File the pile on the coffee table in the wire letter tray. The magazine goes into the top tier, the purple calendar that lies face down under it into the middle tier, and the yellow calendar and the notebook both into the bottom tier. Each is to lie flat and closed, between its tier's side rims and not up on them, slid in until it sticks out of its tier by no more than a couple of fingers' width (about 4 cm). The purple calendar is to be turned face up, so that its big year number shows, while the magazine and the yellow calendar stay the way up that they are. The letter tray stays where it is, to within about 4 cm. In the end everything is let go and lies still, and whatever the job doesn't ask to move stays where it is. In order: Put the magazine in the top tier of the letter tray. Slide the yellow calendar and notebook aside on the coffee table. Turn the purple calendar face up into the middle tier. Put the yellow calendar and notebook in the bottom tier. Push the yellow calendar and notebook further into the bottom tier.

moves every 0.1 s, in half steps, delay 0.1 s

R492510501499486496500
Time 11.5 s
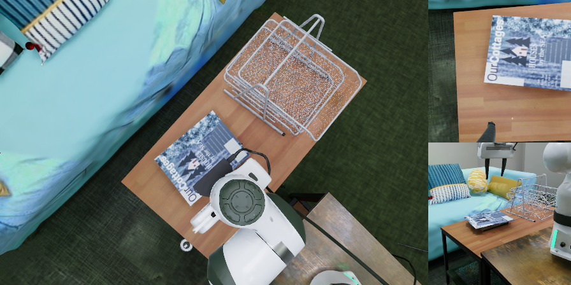C580 R506705249494600502573503568082e588592173

R486522502496474489500
R469544503489446478500
R452560507485422469500
R437576512473406463500
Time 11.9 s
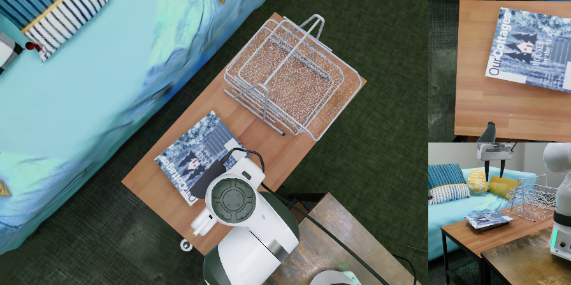C580 R505710248501600499558500581082e582593179

R426588518466398460500
R421596524460394459500
R419600527458392457500
R418602529458392457500
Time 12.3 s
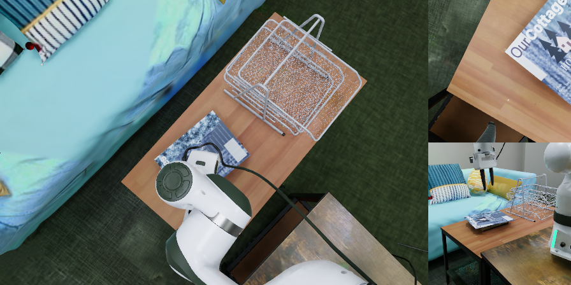C580 R498720248520597490517506598082e567597192

R416600529458392457500
R417598527460392459492
R416594529460392459492
R416592529462392461490
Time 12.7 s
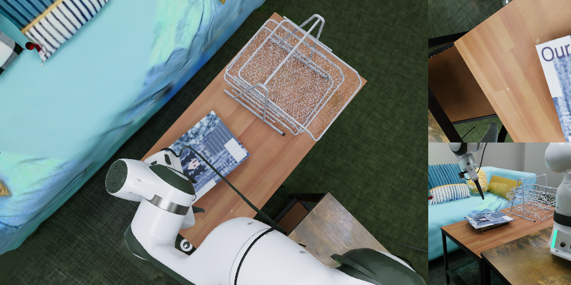C580 R488735249546588490466527590077e546612208

R416590529462394461494
R417590527462394461492
R417588527462396459494
R417588525462398459491
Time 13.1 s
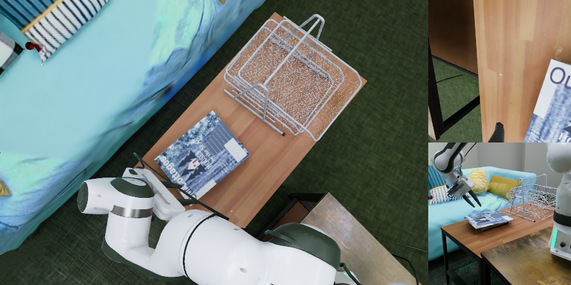C580 R478749251563577506433551553065e529631213

R417586525462400457494
R415586525465400456495
R415586525467402456500
R422578522472410459500
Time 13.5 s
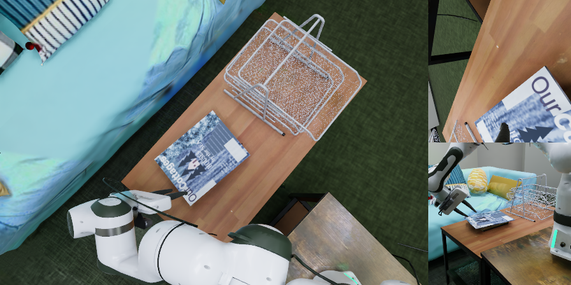C580 R468763253569567528430571504057e517651210

R430568521476418462500
R444546521483436467500
R454530521488452474500
R467510519494470485500
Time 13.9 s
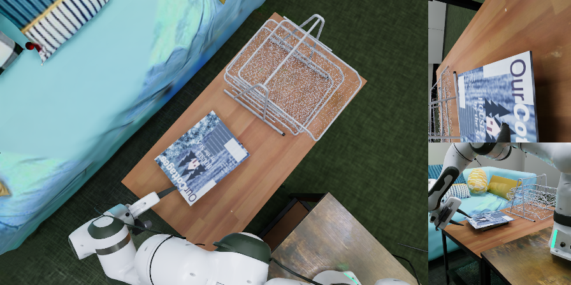C580 R460775254565560548449580469056e512666204

R477498519497484491500
R483490516499492496500
R487488516501494496500
R490490513
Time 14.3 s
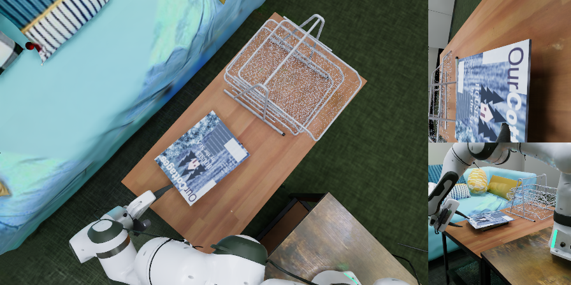C580 R457777255563558551455581464056e511670202

R492492509
R493494507
R495496503
R498496500
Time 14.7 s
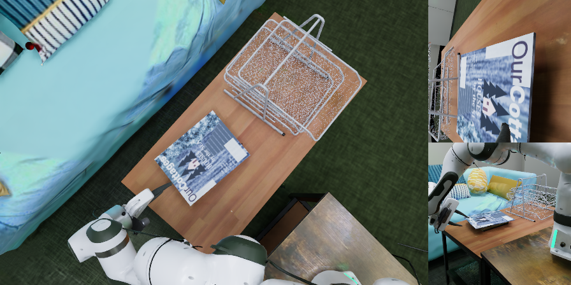C580 R456776256563558553456582463056e511670202

hold
hold
hold
hold
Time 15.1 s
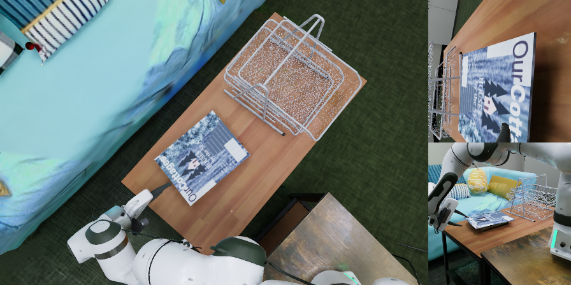C580 R456776256563557553457582463056e511671202

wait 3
R518506513
R534510526
R549516538
R558520544
R558518542
R555512537497498506500
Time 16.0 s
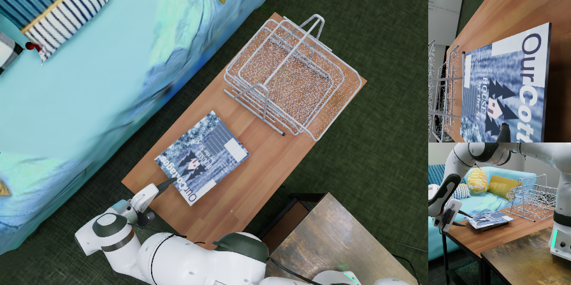C580 R461778262564555553459584464056e511671204

R543504523499498508500
R533498511499498508500
R520480499504500503492
R513466494506500499492
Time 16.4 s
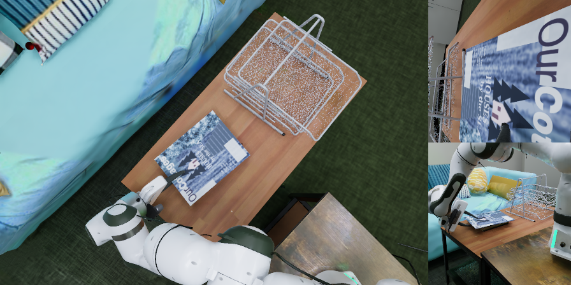C580 R467780267564555553460584463054e513668208

R508458491513500492486
R506452489518500487489
R502452488521500483483
R498452489523500481488
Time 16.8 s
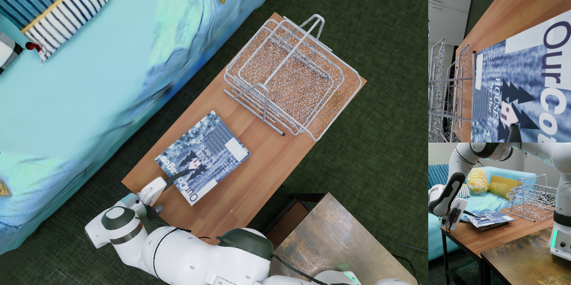C580 R468776267567549556464587467036e512668206

R497458495524500479482
R498464500524500478487
R499470504522500477486
R499472506520500479492
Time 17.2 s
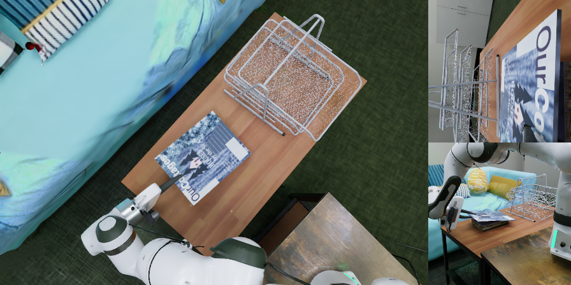C580 R468768265571535561474594477012e510671201

R497474508512500486491
R495476505507500493495
R493456505497500504500
R495430505494500509500
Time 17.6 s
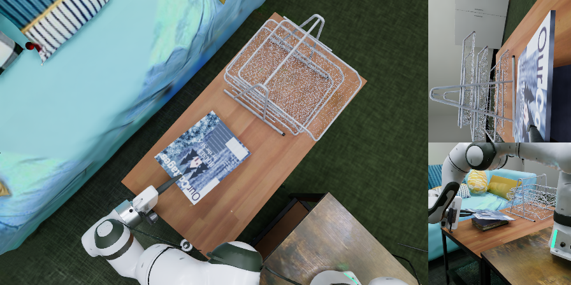C580 R468765265573526563480597483004e509675198

R499394504487500516500
R506368501480500521497
R512394498481500519497
R523428494484500514497
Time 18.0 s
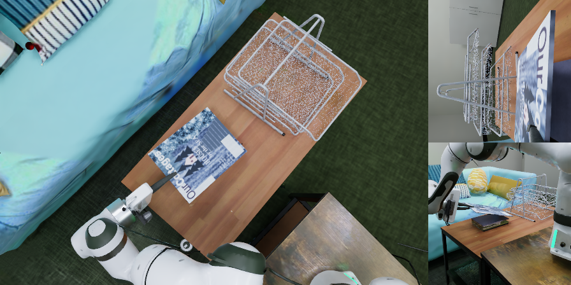C580 R465754267571532562475595480004e510666199

R528466488489500506497
R529496486491500503497
R524508488494500501497
R520508489493500503497
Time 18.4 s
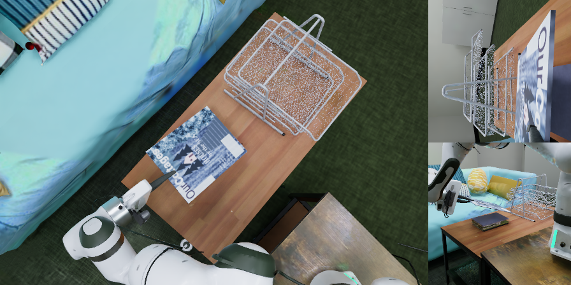C580 R466746267570537561472593477004e513655201

R515500492
R515496492
R513496494
R511500496
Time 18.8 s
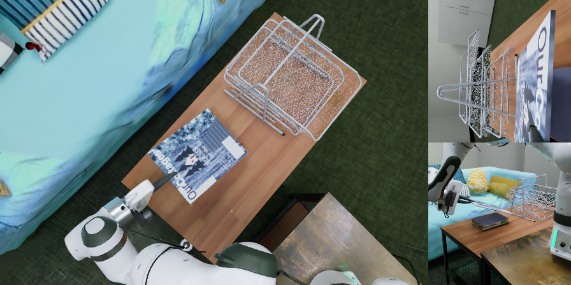C580 R467747266570539560470592474004e513652201

R507506497
R502508498
R498506500
R496504501
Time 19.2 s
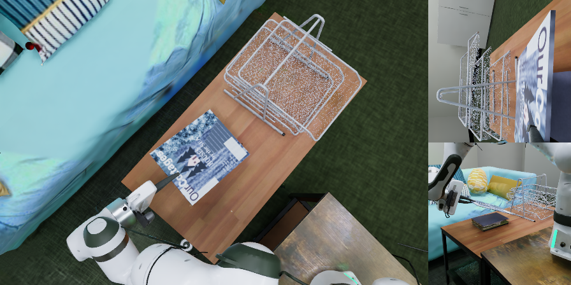C580 R469747266570539559470592474004e514650201

R493502503
R493502503
R493502503
R493502503
R493502503
R495502503
R496504501
R498504502
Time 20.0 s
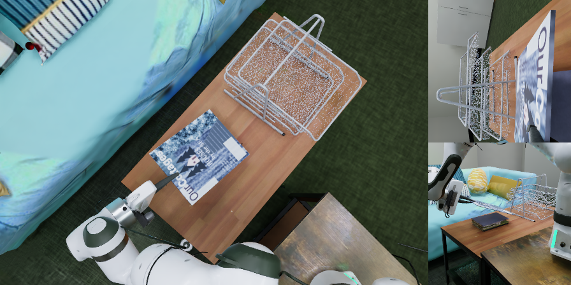C580 R468747266570540559470592474004e514651201

hold
hold
hold
R500496500
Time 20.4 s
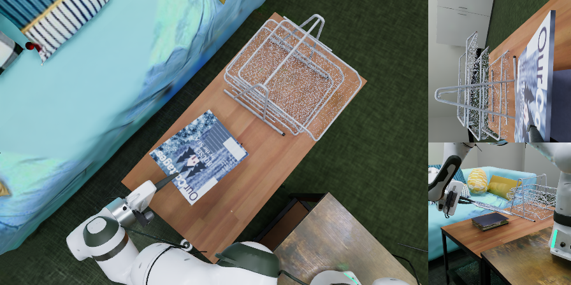C580 R468748266570540559470592474004e514652202

R500494500
R502494500
R502494500
R502494500
R509478509494506501497
R515462521487514506497
R529428543473528518497
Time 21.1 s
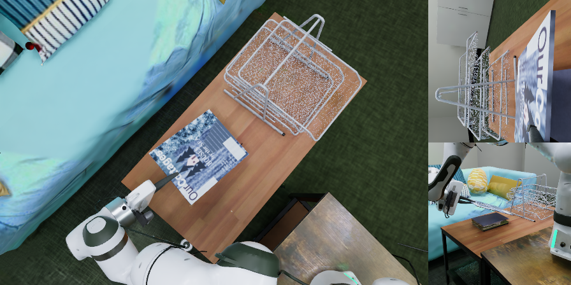C580 R468747266570540559470592474004e514651202

R543398562463542530497
R556370578460550546497
R561354585462554559497
R566354582474552571497
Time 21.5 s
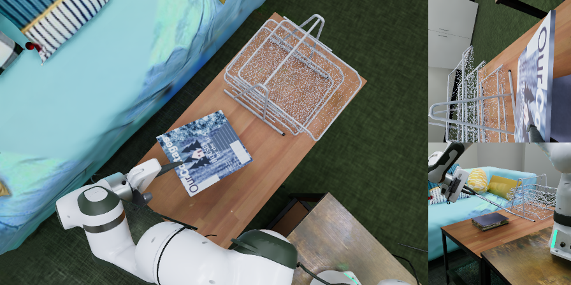C580 R473734276574556538453583469004e521643209

R565362573487550579497
R571376562503550584497
R577386551513552585497
R585398538519560586497
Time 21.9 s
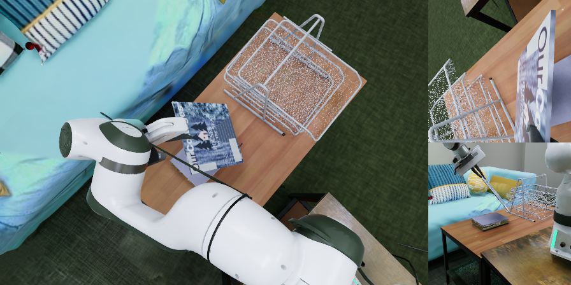C580 R481713293554583515419556481004e539624217

R589406528520566588497
R594420519511576585497
R597430516499584581497
R602444510488596565497
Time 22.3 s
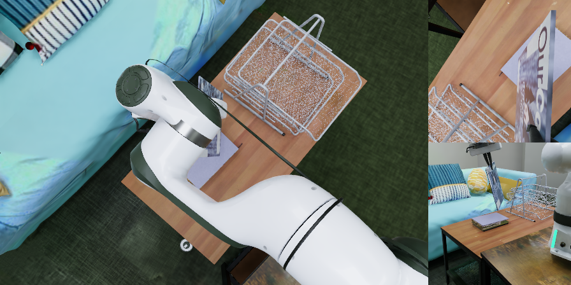C580 R492699302519598508402518513004e558607212

R601454512477606553497
R605466505462606532497
R610476495448604520497
R621484489441600505497
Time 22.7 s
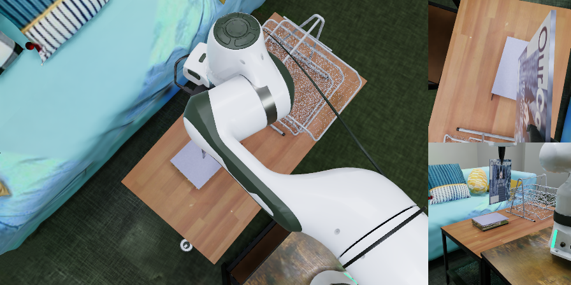C580 R509692304495599491418501557004e569601209

R625486492438600494497
R626494496441600488497
R628504500443602487497
R630510499447602487497
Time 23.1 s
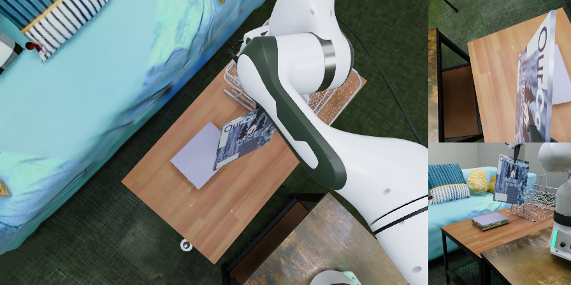C580 R531690301487593465454525585004e574602213

R634514495447604489497
R639516492450604494497
R642516488452604496497
R643520482453604501497
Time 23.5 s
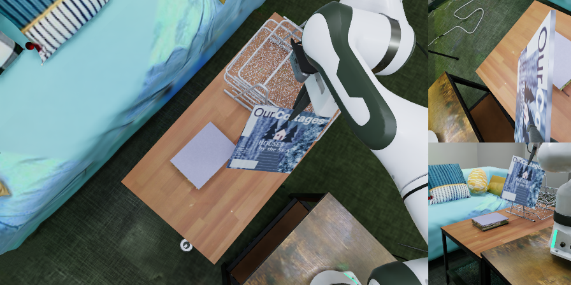C580 R553693300471583452499550587004e580605219

R641522478455606505497
R640526476458606511497
R640528474461606514497
R640530472465606519497
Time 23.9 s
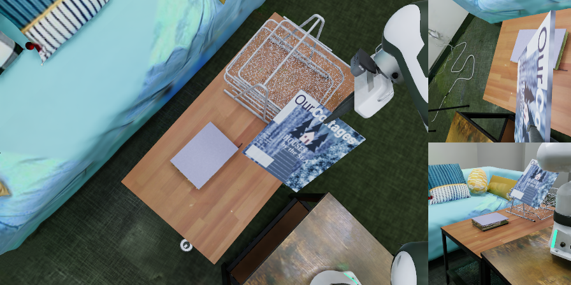C580 R577697297446572456536567565004e589605220

R640530472466606523497
R640532474470606525497
R642534476473606528497
R643536479479606531497
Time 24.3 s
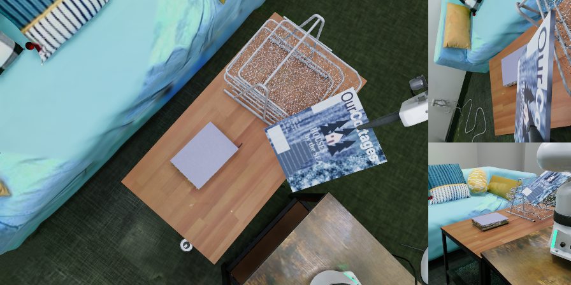C580 R600702293422560479553579531004e598605219

R645540479483606532497
R649542481487608530497
R651546482489608531497
R639542482493598529497
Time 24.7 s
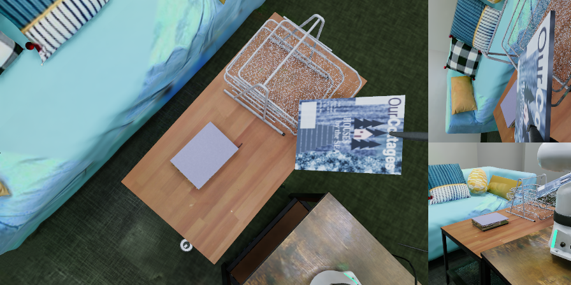C580 R623707289413546518547588500004e608606217

R624540484496588528497
R595532489497570522497
R572526493495554517497
R541516498494536511497
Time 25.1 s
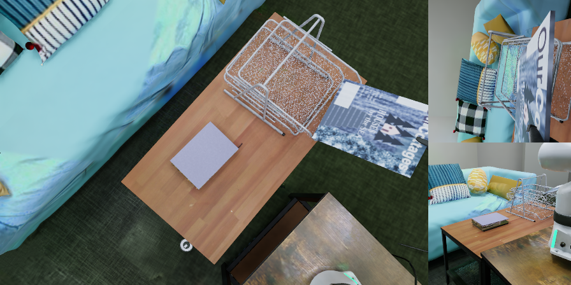C580 R641713286422536551533593485004e615608216

R522508502493524507497
R512502504493516505497
R510500504493514505497
R508500503495512505497
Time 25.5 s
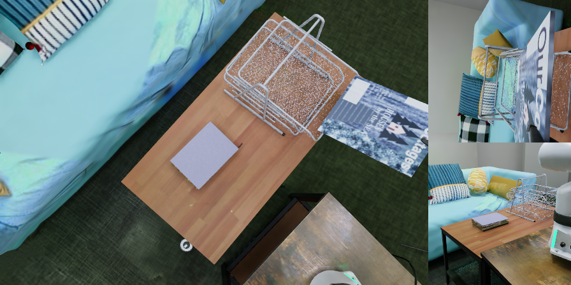C580 R644714286425534557529594483004e616608216

R508500501495512503497
R506500499495510503497
R502498498498508502497
R500494498
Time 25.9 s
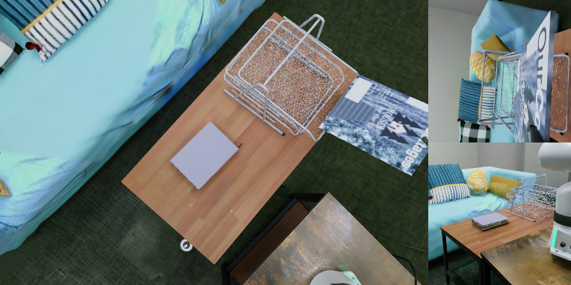C580 R646715286427534559528594479004e616608216

R498492498
R498490500
R498494500
hold
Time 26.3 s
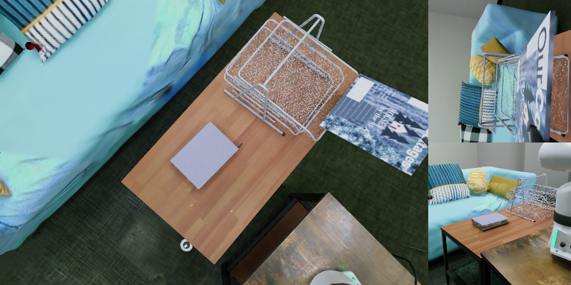C580 R646714286428534561527594479004e616607215

hold
hold
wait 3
R484522514501498504497
R465540527505498509497
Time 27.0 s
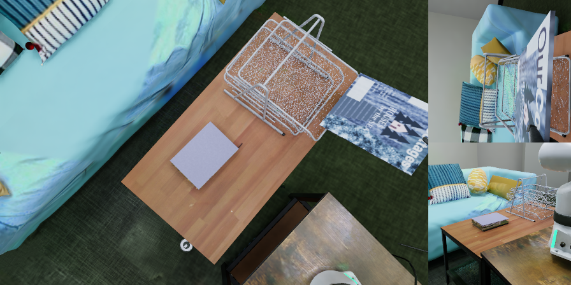C580 R645714286428534561527594479004e615607215

R451558539508498511497
R444574546510498512497
R442582545512498512497
R446580544512498512497
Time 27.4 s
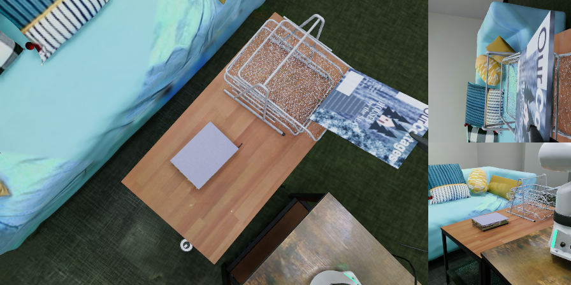C580 R638719292427528562521596481004e616610219

R446576544514498512497
R448572546514498512497
R455562543514498512497
R454562545516496513497
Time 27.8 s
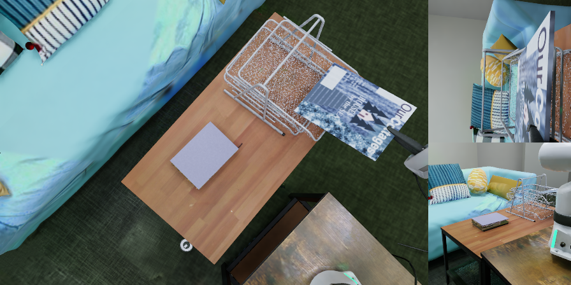C580 R628730298426522564516598485004e618617226

R452562547516496513497
R459556542516496513497
R457560544516496513497
R454562545516496513497
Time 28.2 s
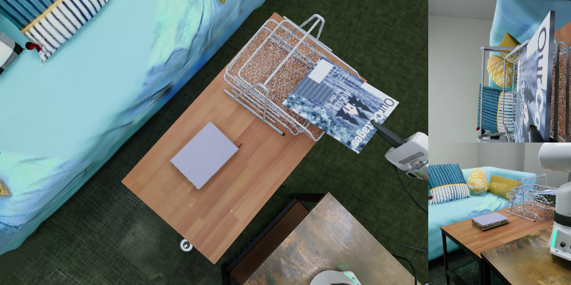C580 R620737305425515564510599489004e620624233

R466550535515496510497
R464548533513496510497
R467544531513498510497
R474536526511498508497
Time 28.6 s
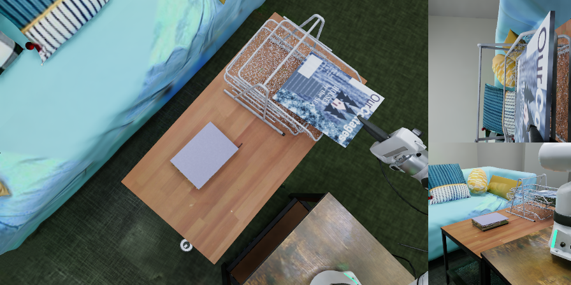C580 R614744310424509565506600493004e621631238

R474534524511498508497
R476532521511498506497
R478528521511498506497
R484524514510496504497
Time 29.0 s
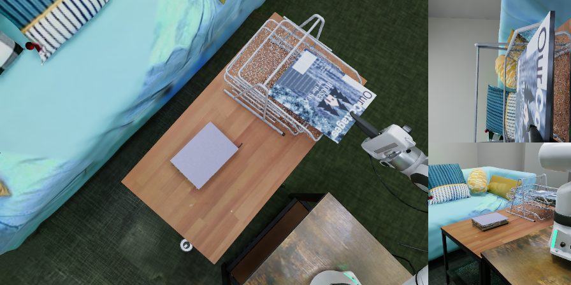C580 R610747314424506565503600495004e621636240

R484522512510496504497
R486522510508496503497
R484520510508498503497
R482522509508498503497
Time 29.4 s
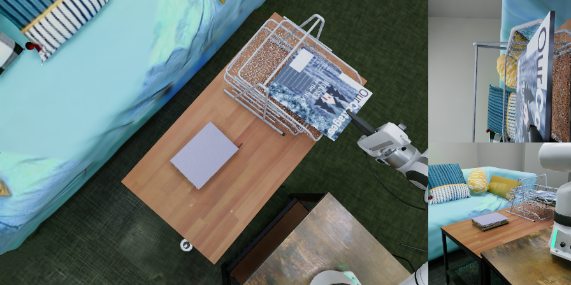C580 R608749316424504565502600496004e622638242

R480524509508498503497
R485522508508498501497
R487520504508496501497
R491518503506496501497
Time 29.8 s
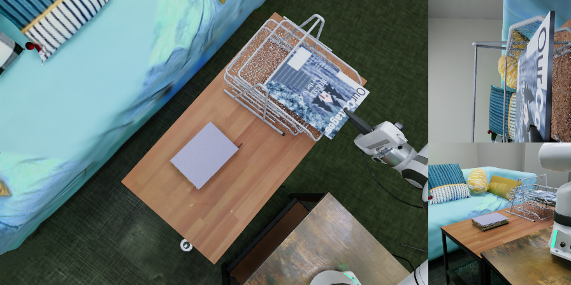C580 R606750317424503565501600497004e622639242

R494516501506496501514
R494514499506498501511
R494514497506498501507
R494518497
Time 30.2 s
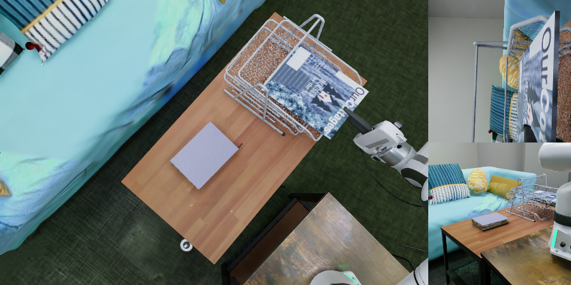C580 R606750318424502565500600498015e622640243

R496516497
R498512498
R502508498500498498511
R502504498498500498511
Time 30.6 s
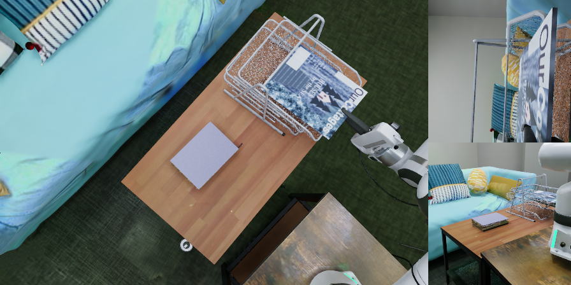C580 R605752317423500564500600500017e622643244

R504500499498500498506
hold
hold
hold
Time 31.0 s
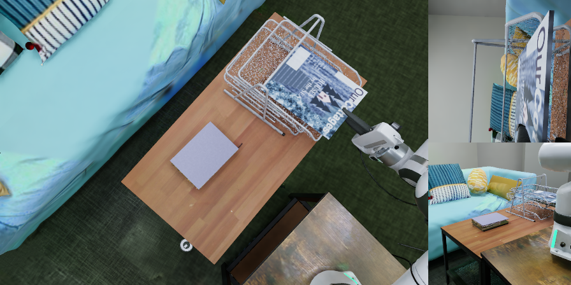C580 R606753317423500564500600500025e621643244

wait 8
R505498493
R512498486
R529498472
R545496459
R558484442511490484500
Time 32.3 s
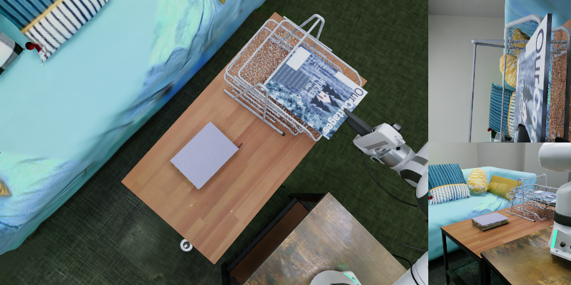C580 R607753316423502564501600499025e622642244

R564472429522482467500
R545454424538464443500
R522440427546450428500
R482428438549434421500
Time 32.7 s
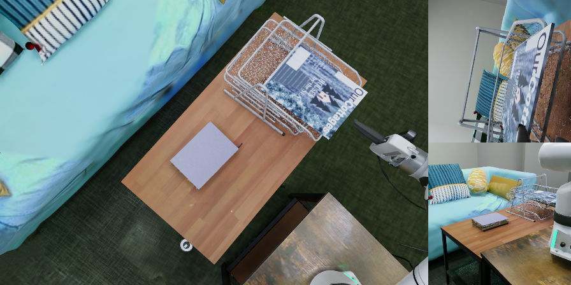C580 R616751306418511556520598510025e622638241

R450426447548424417500
R416428456546416418500
R395430461545412422500
R382436465548412429500
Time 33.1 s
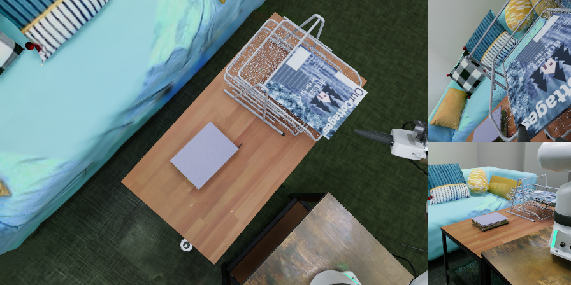C580 R610740299411536528545578543025e612623235

R378442466549410433500
R375450470550410439509
R373456473551410445509
R369466483555412450511
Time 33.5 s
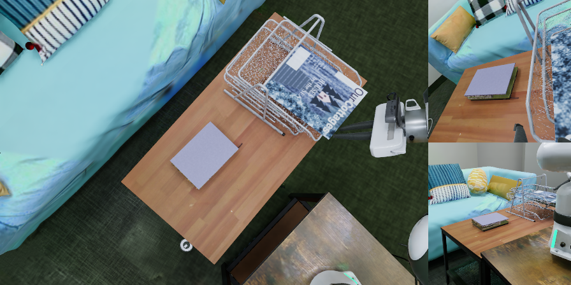C580 R591732296422562500538549578032e596609225

R366476489556410454507
R365488494557410459510
R364498500559410463507
R367514509558412467510
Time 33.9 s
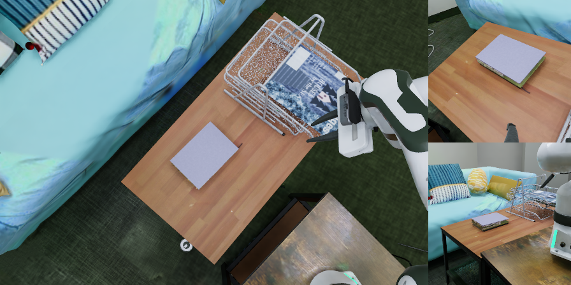C580 R569728296442581488506518598045e585601213

R368526517558412469507
R373544524558414469510
R374558530555416470507
R379582537552422468510
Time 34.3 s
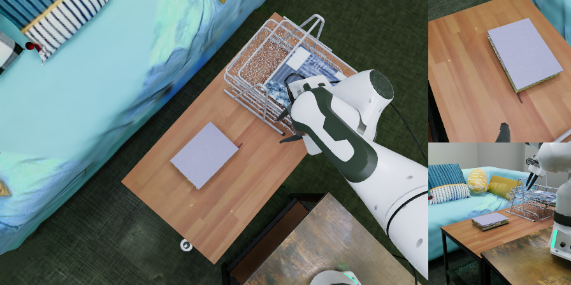C580 R547730298461592493464491593058e578600209

R383602546548426465507
R394632552539436460510
R401652559531444456507
R413670563513466456506
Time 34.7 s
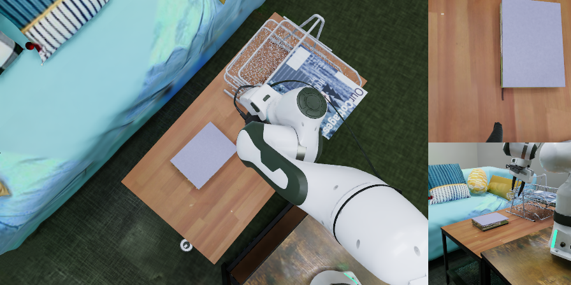C580 R529741302479598506431480570071e568605214

R422682568501484456500
R443684566487508468500
R458684560479524480500
R478668547482522489500
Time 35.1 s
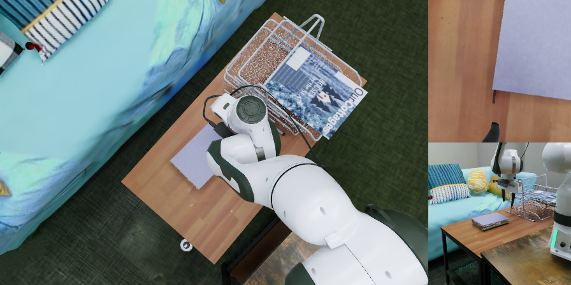C580 R517763305496600506423493564075e552619225

R492650537487514492500
R496620524490508496500
R492596515492506499500
R488570512494504501500
